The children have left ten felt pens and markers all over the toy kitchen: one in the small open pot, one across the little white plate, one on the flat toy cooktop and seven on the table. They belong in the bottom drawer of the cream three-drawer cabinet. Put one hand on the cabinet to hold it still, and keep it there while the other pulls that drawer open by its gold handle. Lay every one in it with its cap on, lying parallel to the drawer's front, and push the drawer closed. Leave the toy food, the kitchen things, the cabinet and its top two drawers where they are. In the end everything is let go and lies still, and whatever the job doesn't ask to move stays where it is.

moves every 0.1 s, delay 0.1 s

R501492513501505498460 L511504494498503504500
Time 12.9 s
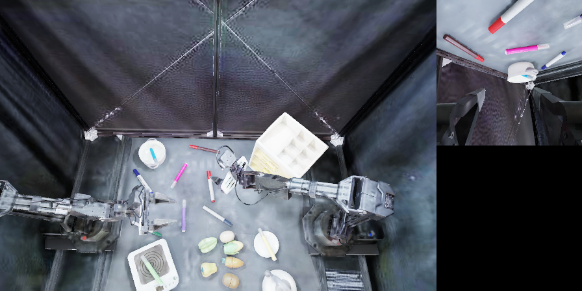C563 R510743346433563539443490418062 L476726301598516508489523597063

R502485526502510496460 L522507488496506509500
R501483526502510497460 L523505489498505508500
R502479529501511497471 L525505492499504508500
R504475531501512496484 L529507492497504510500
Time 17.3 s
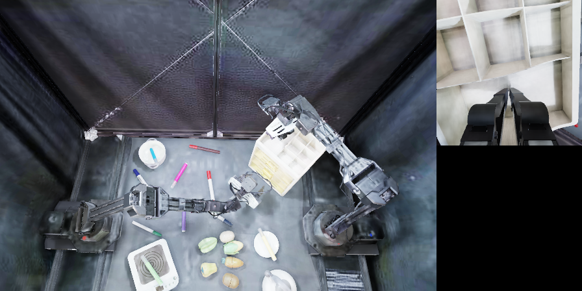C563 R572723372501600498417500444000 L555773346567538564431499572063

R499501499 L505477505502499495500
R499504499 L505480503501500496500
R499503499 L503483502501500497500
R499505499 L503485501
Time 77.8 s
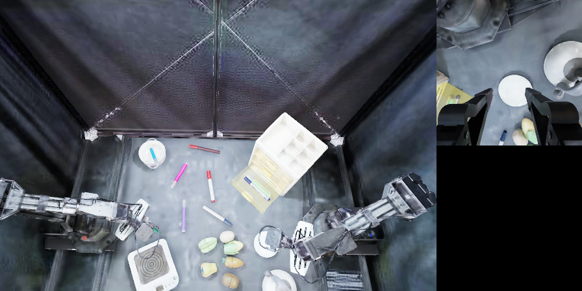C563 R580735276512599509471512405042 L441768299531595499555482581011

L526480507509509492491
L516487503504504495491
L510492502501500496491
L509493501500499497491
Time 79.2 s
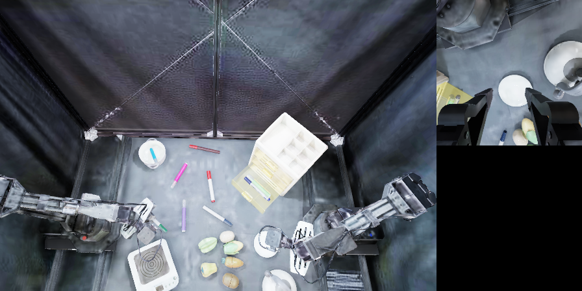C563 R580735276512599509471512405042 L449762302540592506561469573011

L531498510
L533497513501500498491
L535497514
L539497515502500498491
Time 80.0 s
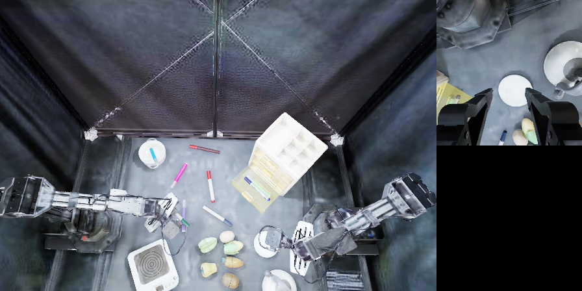C563 R580735276512599509471512405042 L473761308542590507563465569011

L529495513
L529495513502500498491
L533495514
L539495516502501498491
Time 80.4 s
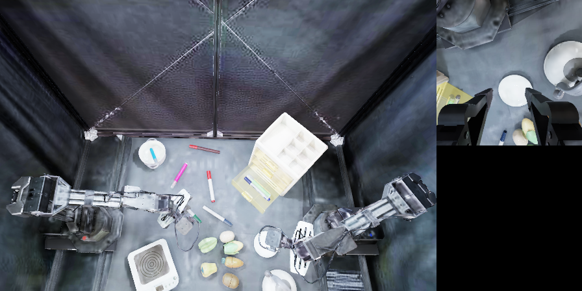C563 R580735276512599509471512405042 L483760311544590508563463569011

L528495514
L528494514501500497491
L533493515501500497491
L538492517502500497491
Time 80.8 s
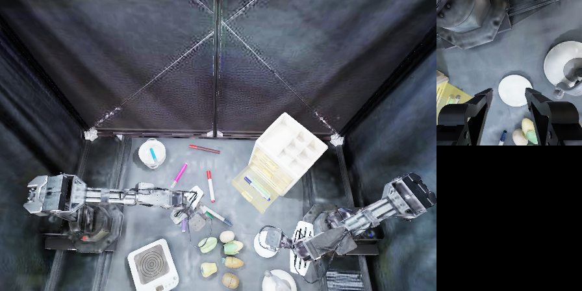C563 R580735276512599509471512405042 L495760315545589509563461567011

L528493514
L528493514
L534491515502500497491
L538491518502500497491
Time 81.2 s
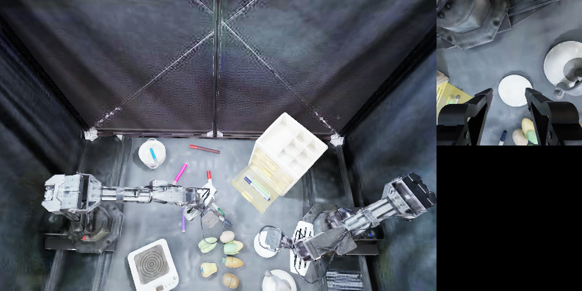C563 R580735276512599509471512405042 L506759319547588510563459565011

L528491515
L528491516501500498491
L533489516501500497491
L538488518502500497491
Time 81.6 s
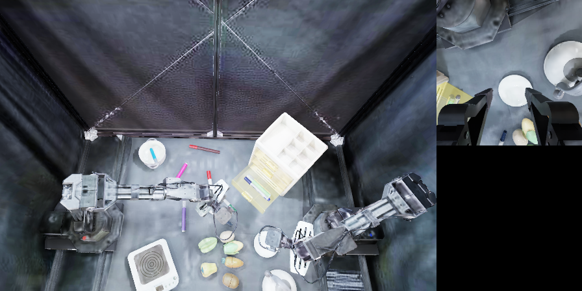C563 R580735276512599509471512405042 L520759323548587511564457563011

L528489515501499497491
L529488515502500497491
L533487516502500497491
L538486518502500496491
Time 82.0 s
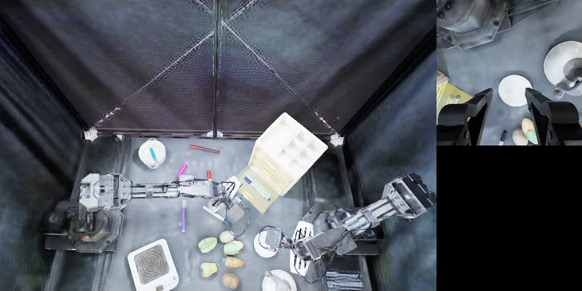C563 R580735276512599509471512405042 L529759326549586512564455562011

L528486516502500497491
L527491519502500497491
L531496520502500497491
L535498522501500496491
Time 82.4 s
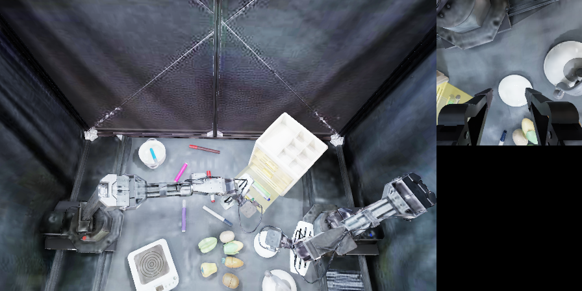C563 R580735276512599509471512405042 L541760330550585513564453560011

L523494519501499496491
L518499518501499497491
L517507521
L514508519
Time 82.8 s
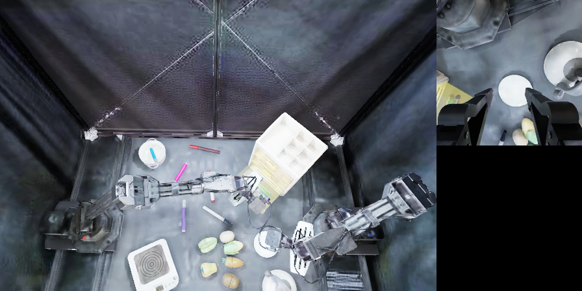C563 R580735276512599509471512405042 L549765334551585514564452560011

L512505519
L512502519500499496491
L510499516500499497491
L508495513500499497491
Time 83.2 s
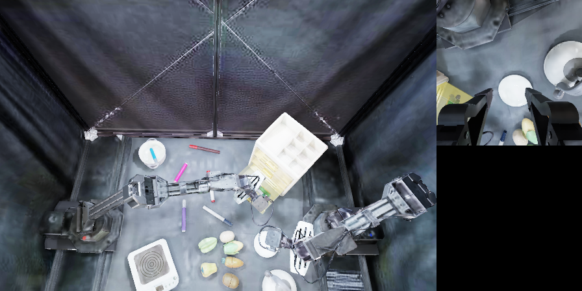C563 R580735276512599509471512405042 L553774338551585514564452560010

L505489510500499497491
L502486508
L501487507
L501486506
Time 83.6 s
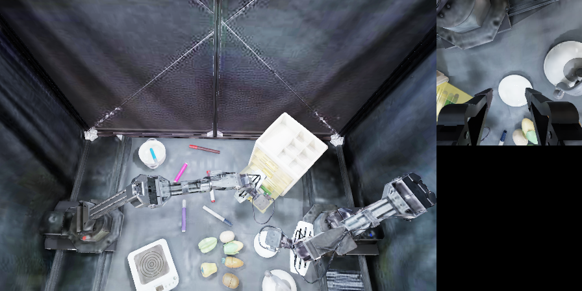C563 R580735276512599509471512405042 L555775339551585514564452560010

L501486506500499498514
L500486506500499498513
L500486506500499498510
L501487506
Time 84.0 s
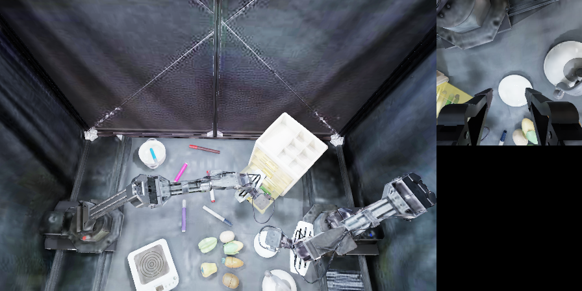C563 R580735276512599509471512405042 L555775340552585514563452560021

L501487503
L502487502
L496478496
L490472488
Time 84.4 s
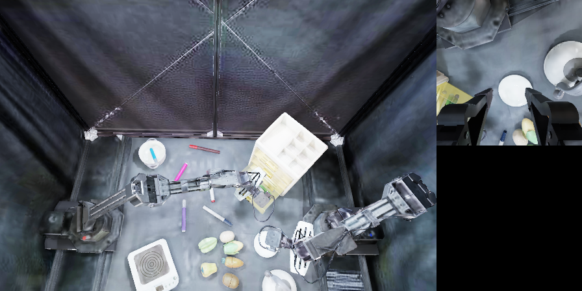C563 R580735276512599509471512405042 L554772341552584514562451561022

L479462482
L471458476500501502500
L466470484499503504521
L462485494497504506521
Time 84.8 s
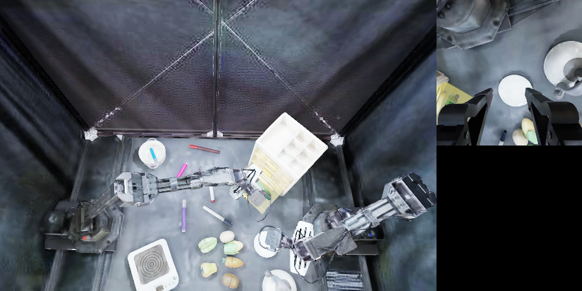C563 R580735276512599509471512405042 L547758338553583515562450560026

L459498504496504507512
L457504514496503507500
L457506518496502507500
L459509518495502507500
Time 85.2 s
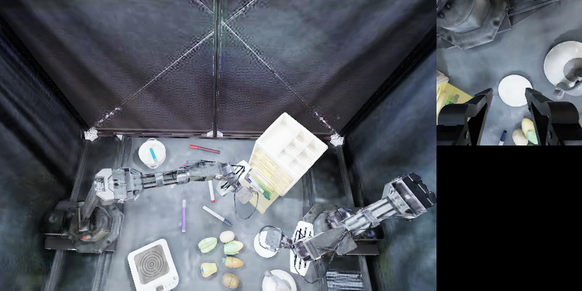C563 R580735276512599509471512405042 L534753340549587509568455558042

L472510510496501506500
L472510509496501506500
L467510510496503507500
L460511513495504507500
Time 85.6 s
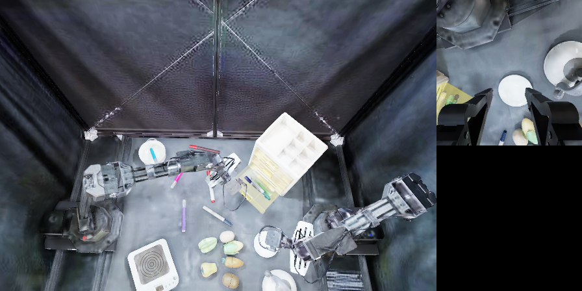C563 R580735276512599509471512405042 L523753345544590505573462557042

L471510511496501505500
L471511510496501506500
L467512509495503507500
L461511512495504508500
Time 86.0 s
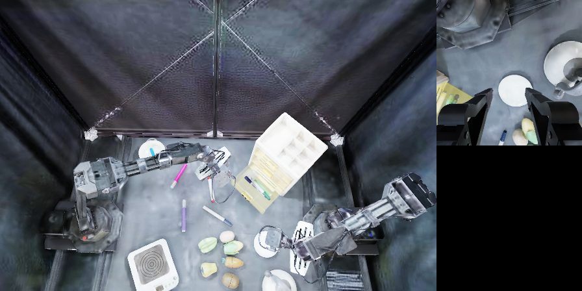C563 R580735276512599509471512405042 L512753350540592500576467555042

L471511511496501506500
L471511509495501506500
L467511509495503506500
L461511512494503507500
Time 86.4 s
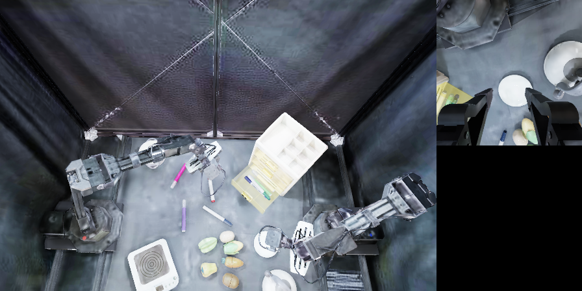C563 R580735276512599509471512405042 L502753355535594497580472554042

L470512510495501506500
L471512509495502506500
L468512508494504506500
L462511511493504507500
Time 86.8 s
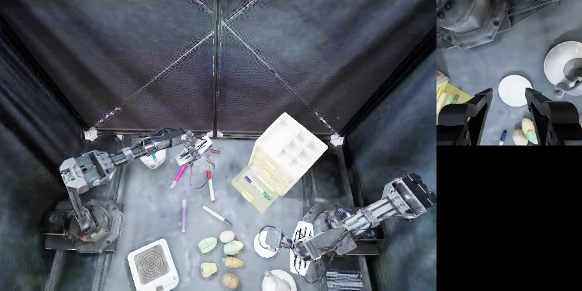C563 R580735276512599509471512405042 L492753361531595492583477551042

L470511509494501506500
L470512508494501506500
L468512507494503506500
L462512510493504507500
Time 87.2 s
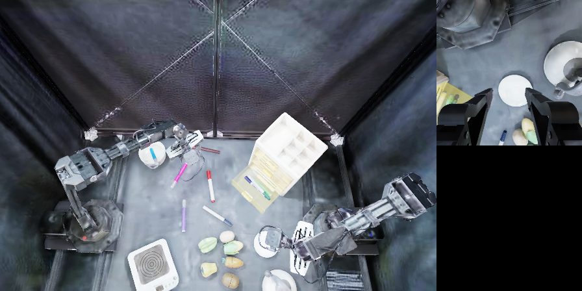C563 R580735276512599509471512405042 L483753366527596489584482551042

L471512508495502506500
L471512507494502506500
L468512508494503506500
L465511509493503506500
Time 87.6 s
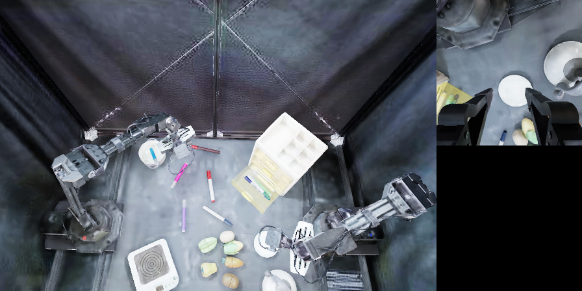C563 R580735276512599509471512405042 L471753371521596484587488547042

L475511507494501505500
L480511504495502505500
L483511503495503504500
L483511504495503504500
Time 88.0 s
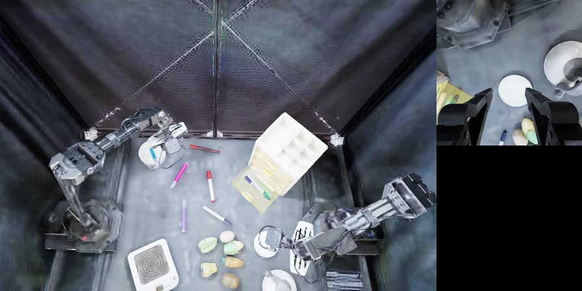C563 R580735276512599509471512405042 L463753374518597481589493546042

L484511505495501504500
L489512502496501504500
L491513501496502504500
L492514501496502503500
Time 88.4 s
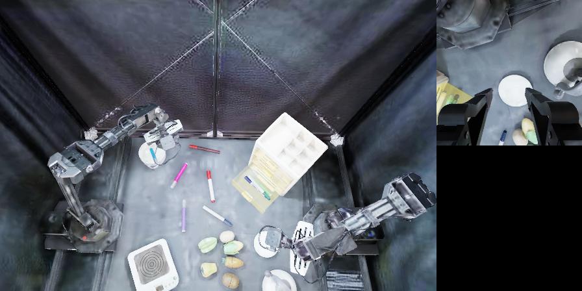C563 R580735276512599509471512405042 L459752376516597480589495545042

L491515501495501503500
L491514501495501504500
L491514501495501504500
L494514499496501503500
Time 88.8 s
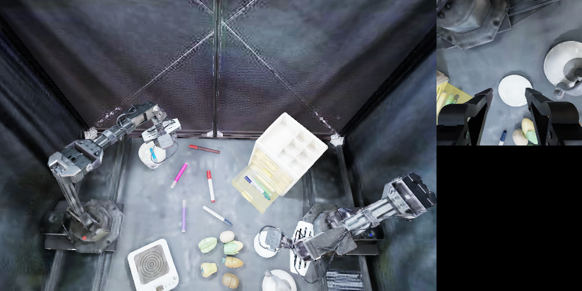C563 R580735276512599509471512405042 L456752377515597479589496545042

L496514498496501503500
L498514497496501502500
L499514496496501502500
L499514497496501502500
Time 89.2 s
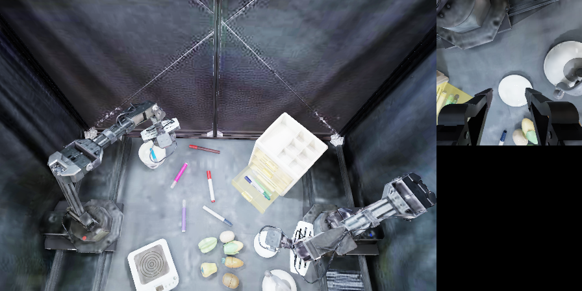C563 R580735276512599509471512405042 L455753378514597479590496544042

L499514497496500502500
L499511497496500502500
L499506498
L500503498
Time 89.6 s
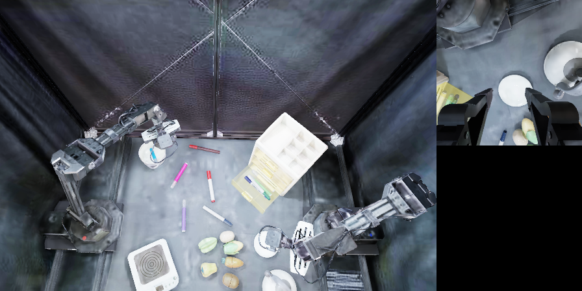C563 R580735276512599509471512405042 L455756377512596475590500544042

hold
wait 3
L489501501
L477503502
L464504502
